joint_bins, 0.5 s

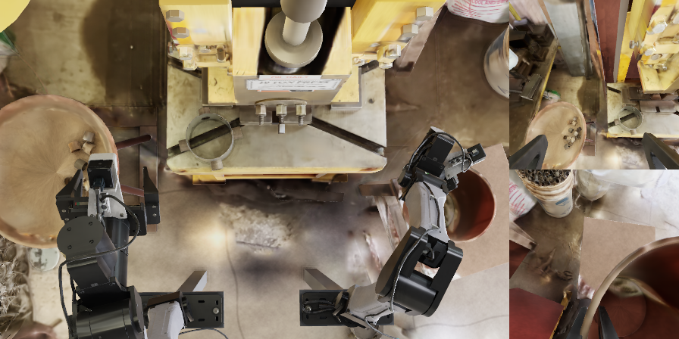R joints -25 106 52 -11 31 33, 305 -426 13, 10 -60 -79, -92 -35 15, 11. L joints 14 77 127 -85 7 11, 270 233 470, 82 8 -57, 3 -100 -9, 92. Camera 208 35 1365, 8 -2 -100, -1 -100 2

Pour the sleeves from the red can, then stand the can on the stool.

101 156 127 180 111 97 0 128 128 128 128 128 128 255
